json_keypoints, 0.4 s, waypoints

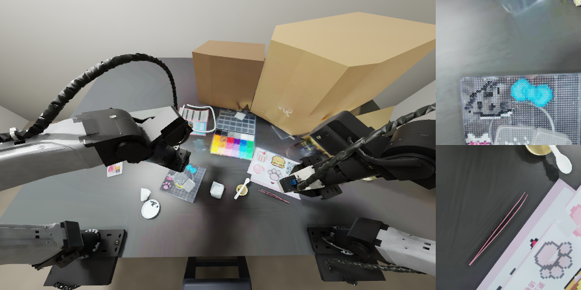R 149 -227 140, 0 29 -96, 97 25 7, 40. L 239 131 118, 28 -9 -95, -36 -93 -1, 64. Camera 51 3 541, 50 -1 -87, -1 -100 1
{"right": {"points": [148.9, -262.0, 255.0, 119.5, -234.9, 137.9, 177.7, -220.0, 142.3]}, "left": {"points": [205.3, 142.2, 232.9, 224.4, 91.9, 117.8, 254.2, 170.1, 118.9]}}

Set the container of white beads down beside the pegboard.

{"right": {"points": [148.7, -262.1, 254.3, 119.2, -235.2, 137.1, 177.5, -220.3, 141.5]}, "left": {"points": [207.4, 148.9, 239.7, 231.4, 95.2, 127.0, 260.4, 174.1, 126.9]}}
